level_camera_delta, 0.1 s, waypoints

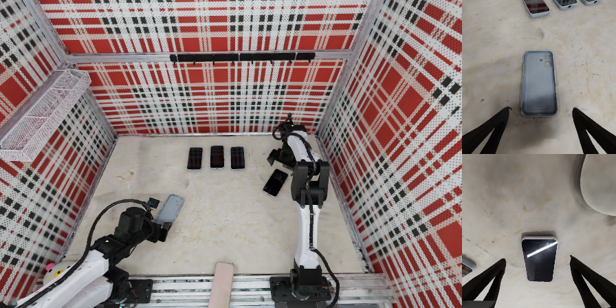R 237 826 595, 0 100 2, 84 1 -55, 96. L -285 828 344, 24 72 66, 94 -1 -34, 95. Camera 881, 0 77 64, 100 0 0

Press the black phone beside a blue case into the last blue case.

R499539502499501500501 L505519512508500497501
